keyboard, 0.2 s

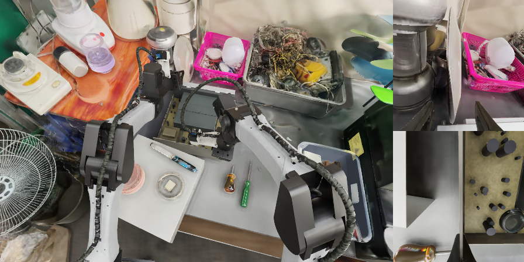R 73 637 285, -20 98 4, 22 0 98, 2. L -78 575 608, 36 28 89, 92 -27 -29, 51. Camera 699, 0 86 51, 100 -1 0

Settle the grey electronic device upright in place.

R> x2
